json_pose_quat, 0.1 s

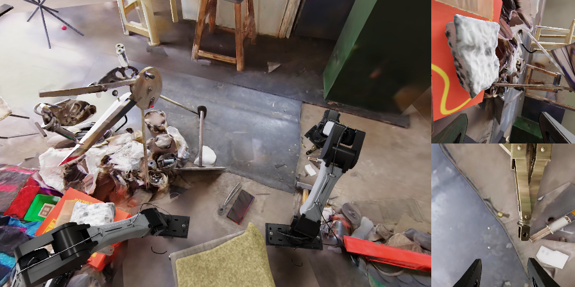R 489 -421 142, 35 -11 -93, -67 -72 -17, 51. L -79 527 259, 87 12 -47, 46 8 88, 79. Camera -165 49 1137, 51 2 -86, 8 -100 2
{"right": {"position": [0.489, -0.421, 0.142], "rotation": [0.018, -0.908, 0.374, -0.187], "gripper": 0.051}, "left": {"position": [-0.079, 0.527, 0.259], "rotation": [0.341, 0.557, 0.651, 0.387], "gripper": 0.079}}

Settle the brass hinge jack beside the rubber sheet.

{"right": {"position": [0.484, -0.446, 0.110], "rotation": [-0.029, -0.899, 0.400, -0.174], "gripper": 0.050}, "left": {"position": [-0.078, 0.527, 0.259], "rotation": [0.341, 0.556, 0.652, 0.387], "gripper": 0.080}}
